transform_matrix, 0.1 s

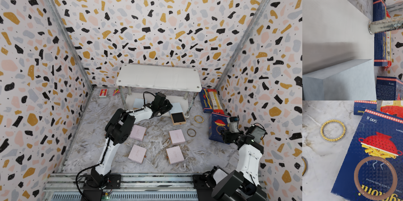R 243 -409 150, 73 4 -68, 6 -100 1, 38. L 463 -113 113, 51 -69 -51, 1 -59 81, 5. Camera -117 52 870, 64 -2 -77, -1 -100 2
right matrix: 0.677 0.062 0.734 0.243 0.047 -0.998 0.041 -0.409 0.735 0.006 -0.678 0.150; gripper: 0.038
left matrix: 0.862 0.009 0.508 0.463 0.414 -0.591 -0.692 -0.113 0.294 0.806 -0.513 0.113; gripper: 0.005

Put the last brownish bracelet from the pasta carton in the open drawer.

right matrix: 0.680 0.080 0.728 0.241 0.046 -0.997 0.067 -0.411 0.731 -0.012 -0.682 0.145; gripper: 0.039
left matrix: 0.876 0.050 0.479 0.458 0.400 -0.631 -0.665 -0.105 0.269 0.774 -0.573 0.084
